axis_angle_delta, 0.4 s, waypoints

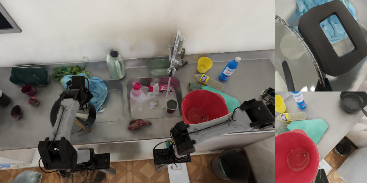R 110 -530 348, 47 -46 -76, -70 -71 0, 0. L 322 246 181, 43 14 -89, 58 -80 15, 5. Camera -129 -40 988, 51 -2 -86, -7 -100 -2

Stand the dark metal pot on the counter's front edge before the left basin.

right rotation: -0.36 0.90 0.24 0.1
left position: -2.9 0.0 -5.2; rotation: 0.33 0.78 0.53 10.4; gripper: 0.0
